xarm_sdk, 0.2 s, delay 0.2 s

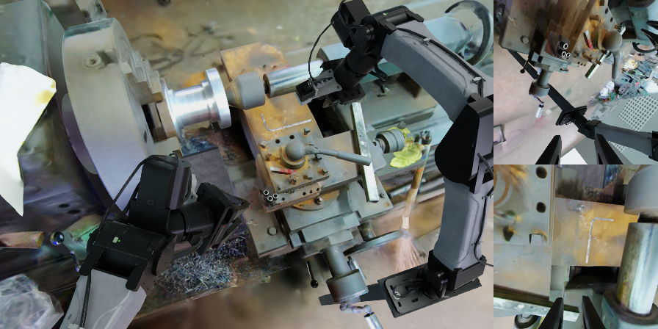R 453 -227 243, 13 23 -97, 98 10 16, 20. L 225 58 330, 12 -71 -69, 45 -58 68, 35. Camera 67 93 893, 39 -12 -91, -30 -95 0
right.set_servo_cartesian([452.9, -227.4, 243.3, 170.8, -12.1, 97.8])
right.set_gripper_position(181)
left.set_servo_cartesian([224.9, 57.9, 329.9, 135.6, 14.9, 24.0])
left.set_gripper_position(321)

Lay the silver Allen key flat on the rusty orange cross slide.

right.set_servo_cartesian([449.9, -229.8, 252.1, 170.4, -11.3, 98.3])
left.set_servo_cartesian([224.7, 57.9, 329.8, 135.6, 14.9, 23.9])
left.set_gripper_position(325)
